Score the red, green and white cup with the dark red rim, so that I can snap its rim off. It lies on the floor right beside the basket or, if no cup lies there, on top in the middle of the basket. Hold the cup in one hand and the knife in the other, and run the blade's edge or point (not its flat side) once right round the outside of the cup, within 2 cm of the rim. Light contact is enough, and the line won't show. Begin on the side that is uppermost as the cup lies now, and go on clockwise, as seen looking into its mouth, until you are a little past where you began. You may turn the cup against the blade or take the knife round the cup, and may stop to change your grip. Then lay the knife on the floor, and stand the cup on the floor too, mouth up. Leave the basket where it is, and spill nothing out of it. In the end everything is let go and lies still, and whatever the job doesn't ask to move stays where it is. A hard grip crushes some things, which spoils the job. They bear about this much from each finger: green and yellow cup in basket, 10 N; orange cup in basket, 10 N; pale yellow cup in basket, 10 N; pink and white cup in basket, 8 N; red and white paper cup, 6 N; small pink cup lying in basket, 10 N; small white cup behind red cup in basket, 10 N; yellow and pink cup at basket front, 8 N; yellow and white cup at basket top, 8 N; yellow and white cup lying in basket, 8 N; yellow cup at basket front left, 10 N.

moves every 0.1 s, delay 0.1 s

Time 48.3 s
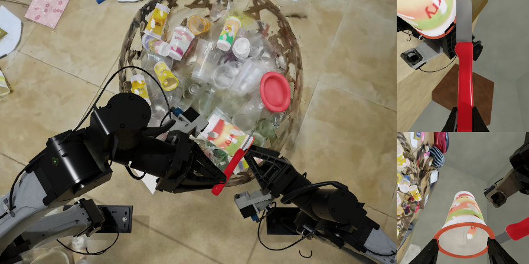C576 R525642277421487560486409462060 L512619258591528469537411528018

hold
hold
hold
L501501501
L501501501
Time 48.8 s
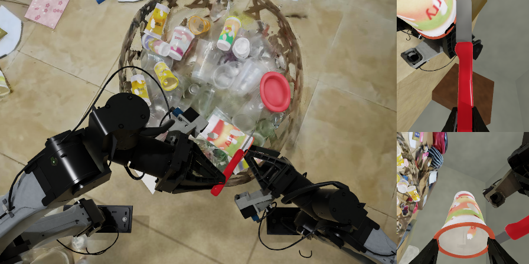C576 R525641276420486559487409461060 L512619258591527469536411528018

L501502501
L501502501
L504497502
R500502501 L506492502
R500502501 L507486505
R499503501 L507482506
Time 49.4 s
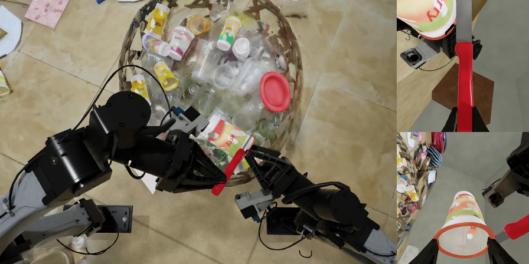C576 R525640276420485559488409460060 L512618258591528468537411528018

R499499499493498506500 L502480501507500498490
R500495498487496512500 L496478495514500495490
R500486494477491525500 L493480482526502491490
R501479491469487534500 L492482472536503488490
R502475487460480542500 L489486462545506485490
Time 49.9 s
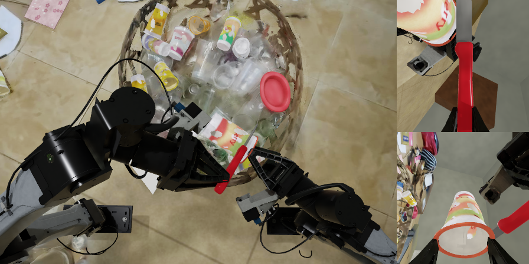C576 R526636275421478557504405469060 L513616257590531471538410520018

R502475486453475546500 L487493463549507484490
R500477483448468547500 L489504473552507484490
R499479481446463546500 L491510480553507484490
R497482479445459544500 L491516488553508483490
R496483478444456542500 L490517492553509482490
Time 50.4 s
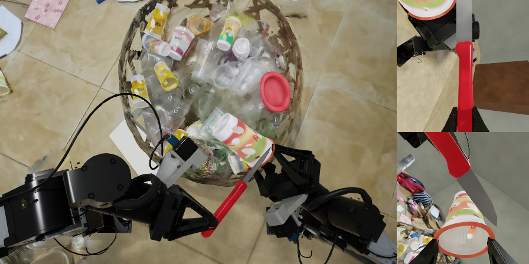C576 R529624271424459551559424526060 L508618241592530475520409465018

R494487477443453537500 L489520497552510481490
R494489477442451535500 L489521498552511481490
R492490475441449531500 L490524501551512481490
R490492474439448528500 L491526505550512480490
R488495473437447523500 L492527507549512479490
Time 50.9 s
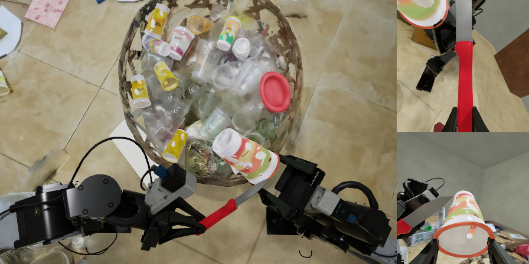C576 R528619264421452539548493588060 L504631240594525478496442418018

R488496472436447520500 L493528507549512479490
R486499471433448516500 L495528506548511480490
R485502470431448512500 L496528505548510480490
R485505469429449507500 L499527505548508480490
R485507468428450503500 L500526505548506480490
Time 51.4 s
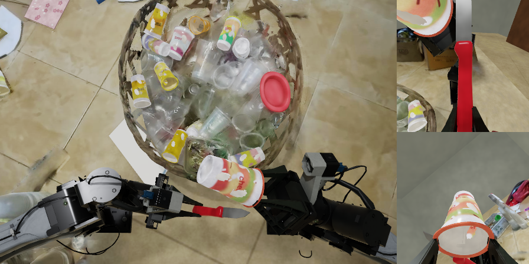C576 R523622255412459524487568572060 L503646246597513479479497402018

R486509467430454500500 L502521505546504483490
R487509468433458497500 L503518506543502485490
R489507473444466495500 L504511505536500488490
R492504477454473495500 L503509504530499491490
R495501483470482496500 L502502502520499494490
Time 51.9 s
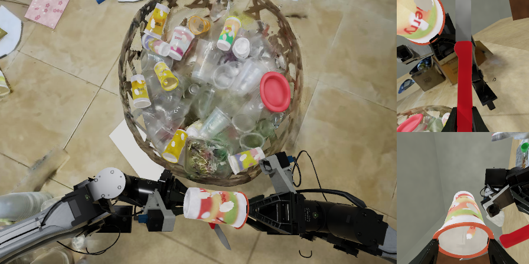C576 R519627246405471506470595490060 L504656248598504479480547414018

R497498488483488497500 L502498502513499495490
R498496491491492498500 L501495502508499496490
R498495492495494498500 L501495502506499497490
R498496494497496498500 L501495502505499498490
R498496494498496499500 L501495502504499498490
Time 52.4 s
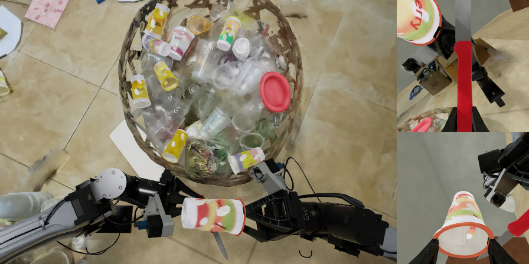C576 R518628244404473502474592469060 L504657249598503479481558421018

R499497495499497499500 L501495502503499498490
R499499496 L501495502
R500499498 L501496501
L501496501
L501496501
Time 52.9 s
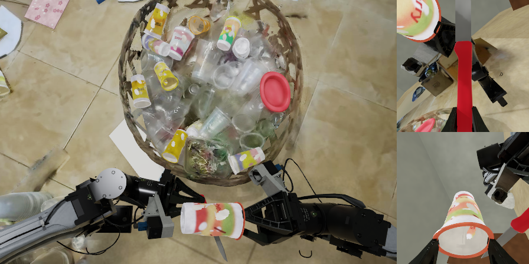C576 R518627242403474499476591467060 L504656249598503479482560422018

L500496501
L500496500
L500496500
L500496500
L500496500
L500496500
L500496500
L500497500
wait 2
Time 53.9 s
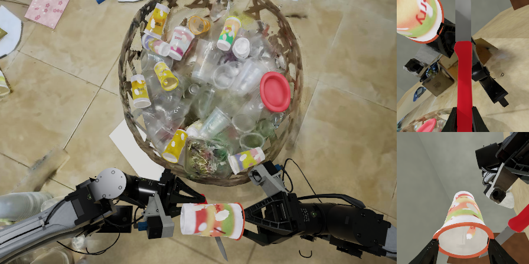C576 R518627242403474499476591467060 L505656249598503480482560422018

hold
L501499504
L502499508
L504499510
L505500506
L504499502
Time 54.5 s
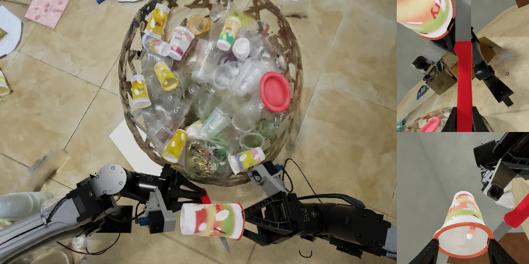C576 R518627242403474499476591467060 L506655252598502483485561422018

L503499501
L501500500
L501500501
L501500501
L501499502
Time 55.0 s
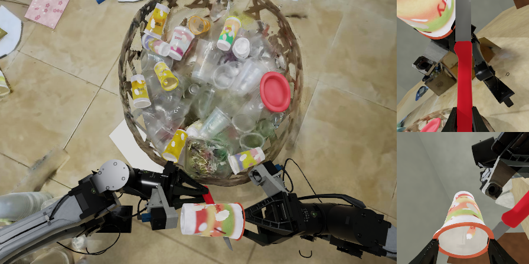C576 R518627242403474499476591467060 L507654253598502481484561422018

L501499502
L501499502
L500499502
L500500502
L500500502
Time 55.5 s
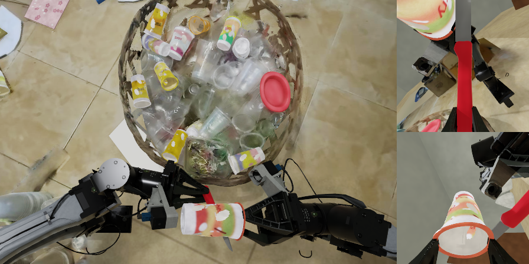C576 R518627242403474499476591467060 L507653253598502480483561423018

L501501502
hold
hold
hold
hold
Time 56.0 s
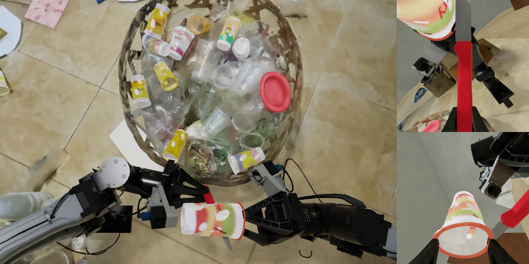C576 R518627242403474499476591467060 L507653253598502479482561423018

R499501500505501500500
R499501500510502500500 L500501501
R499501499520505500500
R499501499528507500500 L500501501
R499501500537510500500 L501501501
R499502500542511500500 L501501501
R499502500545512500500 L501501501
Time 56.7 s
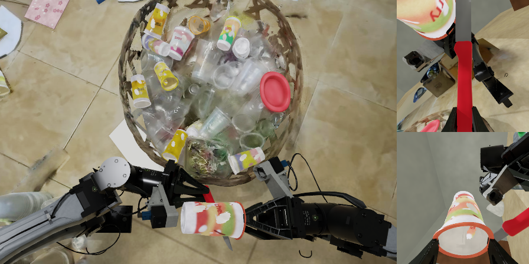C576 R518627242403474500474596494060 L507654253598502479482560422018

R499502499546512500500 L501500501
R499502499547512500500
R499502499547512500500
R499502499548512500500
R499502499548512500500
